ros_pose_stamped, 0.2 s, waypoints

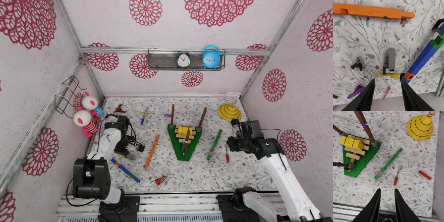R 249 -272 206, 50 6 -87, 14 -99 1, 29. L 262 293 91, 1 1 -100, -97 26 -1, 55. Camera -93 83 909, 62 -3 -79, -2 -100 2
right_pose: {position: {x: 0.2487, y: -0.2719, z: 0.2056}, orientation: {x: -0.963, y: -0.068, z: -0.259, w: 0.013}}
right_gripper: {position: 0.0289}
left_pose: {position: {x: 0.2620, y: 0.2932, z: 0.0911}, orientation: {x: -0.608, y: 0.794, z: 0.002, w: 0.008}}
left_gripper: {position: 0.0552}

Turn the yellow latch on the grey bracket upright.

right_pose: {position: {x: 0.2479, y: -0.2709, z: 0.2064}, orientation: {x: -0.965, y: -0.066, z: -0.254, w: 0.013}}
right_gripper: {position: 0.0301}
left_pose: {position: {x: 0.2614, y: 0.2950, z: 0.0899}, orientation: {x: -0.614, y: 0.789, z: 0.004, w: -0.002}}
left_gripper: {position: 0.0557}
